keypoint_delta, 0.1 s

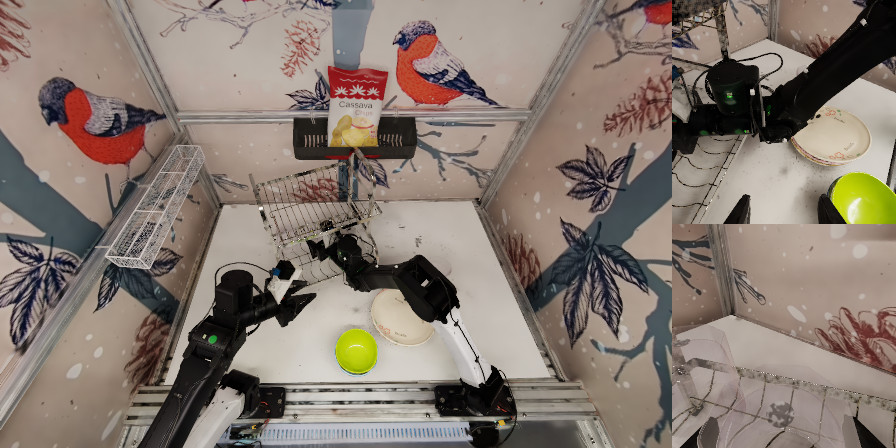R -75 779 600, -64 8 77, 77 0 64, 71. L -76 633 313, 78 35 51, 58 -10 -81, 38. Camera 898, 0 77 64, 100 1 0

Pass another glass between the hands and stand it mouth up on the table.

R505484450546485544488485484 L500500500497500504503499496
